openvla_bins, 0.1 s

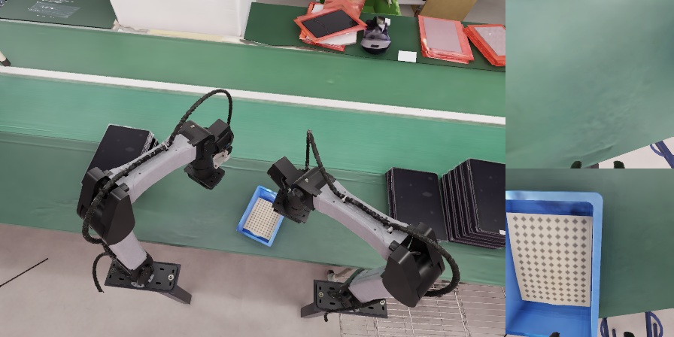R 98 131 862, -12 38 91, 90 44 -6, 38. L -138 48 885, -3 49 87, 83 50 -25, 20. Camera 931, 2 -49 -87

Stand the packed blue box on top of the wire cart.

127 133 135 128 128 128 102 128 128 128 128 128 128 54
